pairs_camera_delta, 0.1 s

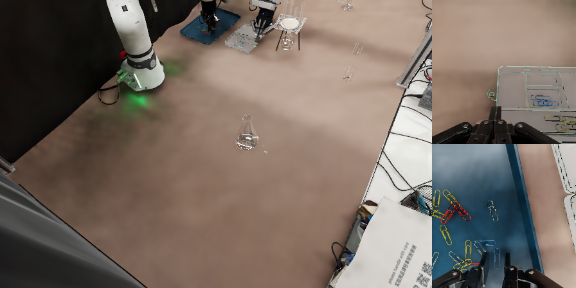R -26 -606 1472, 6 56 82, 63 62 -47, 23. L 209 -525 1398, -30 89 35, -83 -42 36, 2. Camera 900, -7 -56 -82

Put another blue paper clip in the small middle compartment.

R: position x=+0 y=-5 z=-8 rotation rx=-0.4 ry=-2.8 rz=-5.1 grip=+1 | L: position x=+0 y=+0 z=+0 grip=-2
